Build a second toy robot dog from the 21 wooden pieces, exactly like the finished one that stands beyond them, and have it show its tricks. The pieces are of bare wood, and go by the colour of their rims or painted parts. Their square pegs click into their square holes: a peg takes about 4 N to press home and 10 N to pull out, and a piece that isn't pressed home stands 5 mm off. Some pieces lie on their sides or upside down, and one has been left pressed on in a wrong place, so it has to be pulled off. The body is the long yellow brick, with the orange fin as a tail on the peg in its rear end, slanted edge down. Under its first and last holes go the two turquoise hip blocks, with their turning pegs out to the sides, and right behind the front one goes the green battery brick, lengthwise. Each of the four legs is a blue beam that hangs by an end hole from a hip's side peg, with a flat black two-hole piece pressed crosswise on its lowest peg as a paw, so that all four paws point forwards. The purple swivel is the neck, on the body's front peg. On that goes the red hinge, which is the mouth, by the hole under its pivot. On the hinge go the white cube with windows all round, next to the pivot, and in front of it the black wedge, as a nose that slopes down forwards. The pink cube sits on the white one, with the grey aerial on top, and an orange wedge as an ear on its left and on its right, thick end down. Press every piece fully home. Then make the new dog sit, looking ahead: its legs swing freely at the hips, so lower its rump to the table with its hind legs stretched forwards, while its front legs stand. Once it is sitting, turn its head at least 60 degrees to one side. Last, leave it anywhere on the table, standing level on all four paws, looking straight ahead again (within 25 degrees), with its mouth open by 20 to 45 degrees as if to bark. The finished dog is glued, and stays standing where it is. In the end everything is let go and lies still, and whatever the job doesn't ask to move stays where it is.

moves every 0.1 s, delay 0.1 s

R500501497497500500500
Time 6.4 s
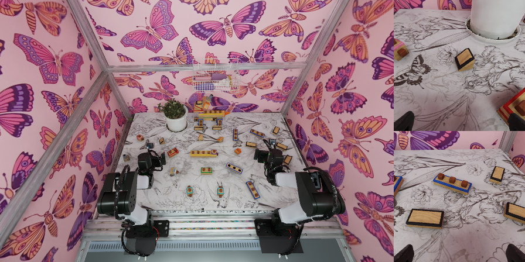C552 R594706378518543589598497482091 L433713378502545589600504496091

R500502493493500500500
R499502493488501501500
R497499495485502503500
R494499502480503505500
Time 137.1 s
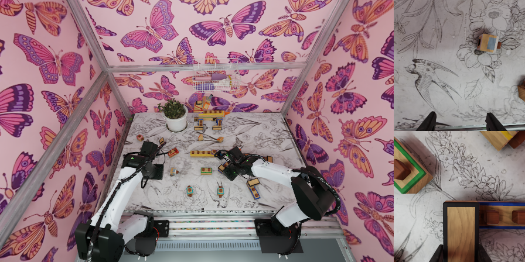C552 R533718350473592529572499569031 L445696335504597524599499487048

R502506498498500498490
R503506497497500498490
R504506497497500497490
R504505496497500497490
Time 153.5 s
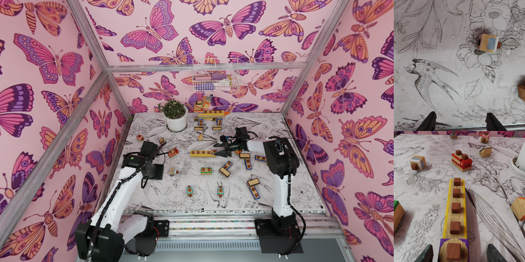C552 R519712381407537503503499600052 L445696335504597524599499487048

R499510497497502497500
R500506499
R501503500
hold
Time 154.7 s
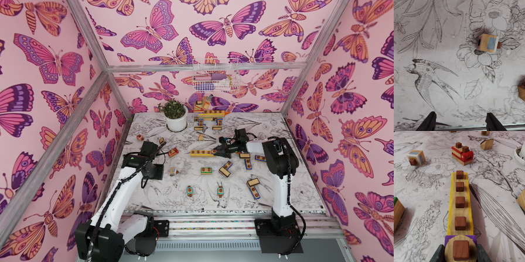C552 R519715380408540503505502600030 L445696335504597524599499487048

R500499500500500500470
R501491500499501500490
R501483500497501499490
R499467500498505499490
R496452501499509500490
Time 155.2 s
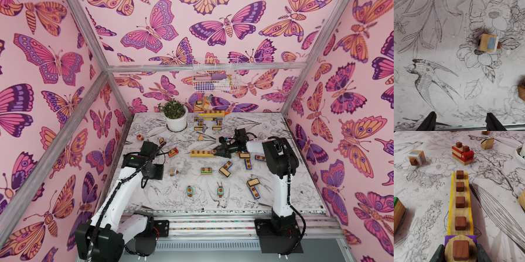C552 R519715380409540503505504600030 L445696335504597524599499487048

R492437496501515500490
R487427492503519502490
R485427488505523502490
R485430490505527503490
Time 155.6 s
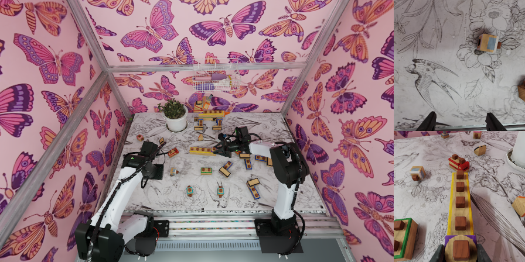C552 R517702376411544512517508598030 L445696335504597524599499487048

R485436488506531503490
R486439487506534504490
R486448485507536505490
R487453486509537507490
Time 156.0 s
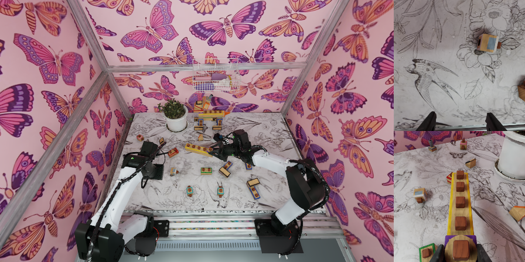C552 R510688365418547533540506592030 L445696335504597524599499487048

R489465488509537508490
R491473490510536510490
R492482492510536512490
R492486492510536514490
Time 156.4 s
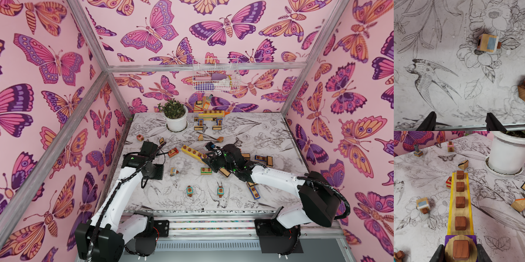C552 R503687353430548552561502580030 L445696335504597524599499487048

R490495490510536516490 L505502502498494499505
R487508489509535517490 L510504505496489498505
R487522488507531515490 L521508509492484497500
R489527489506527514490 L529508513491480497500
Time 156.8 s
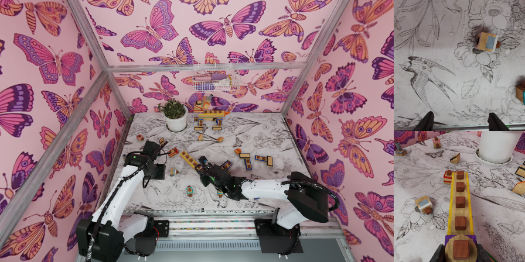C552 R496698343444546569577498564030 L448698335505598520600497492053

R491519495506521515490 L538509517489477496500
R492512499506516515490 L543511519487474496500
R495503504506511515490 L545513519485473496500
R497500506505508513490 L548514517483473496500
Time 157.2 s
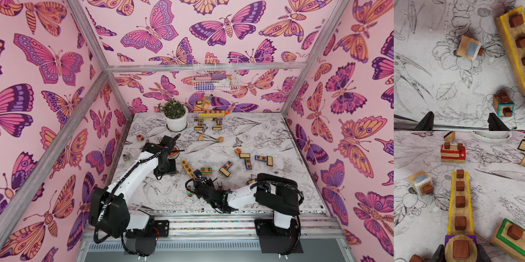C552 R492713337454546576584497553030 L460703341504600507599496509053

R501500506504506509490 L549514516483474496500
R503501504503504506490 L549514514481474496500
R505500503502504504490 L544514513483478497500
R506499502501503503490 L539513511485481497500
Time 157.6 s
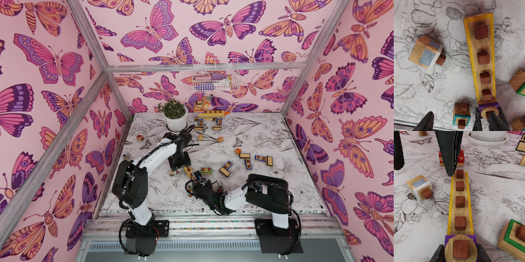C552 R491715338453541579586500551030 L475709349508599493595495531053

R506499502501503502490 L527515505489487499500
R506499501501503502490 L518518500492491499500
R506499501501503502490 L508516494494495501500
R506499502501503502490 L503514493496497501500
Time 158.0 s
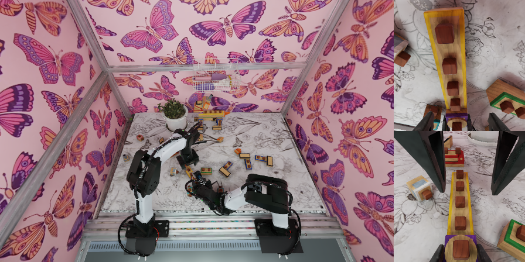C552 R491715338453541579586501551030 L484714352511598486591496542053

R506499502501503502490 L500510493496498502500
R505499502501503501490 L499509492496499502500
R504499502 L499506493496499502500
R503499502 L499506493496499502500
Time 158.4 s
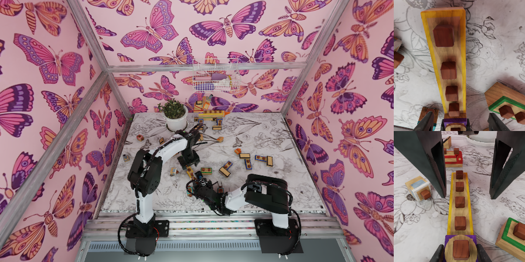C552 R492715338454540579587502550030 L485716352511598486590496543053

R502499501 L498506493496499502500
L498506493496499502500
L498505494496499502500
L498504494497499501500
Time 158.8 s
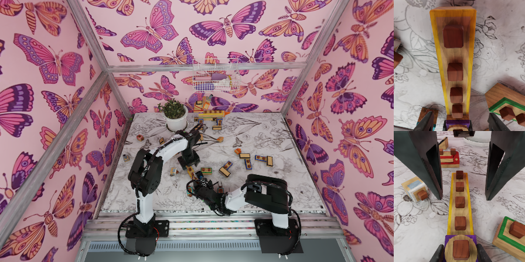C552 R492715338455539580588502548030 L485717352511598485590497543053

L498501495
L498500496
L499498498
hold
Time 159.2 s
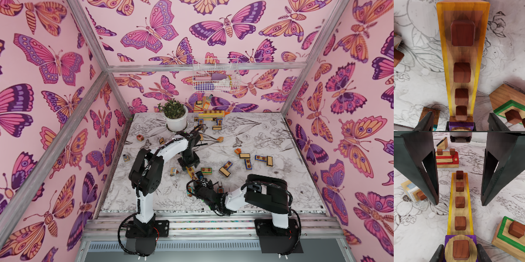C552 R493715338455539580588502548030 L484718350510598483590499544053

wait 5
L500498501
hold
L500498501
L503504505502500498500
L507510508503500496500
L508518507503500496500
L508524506503500497500
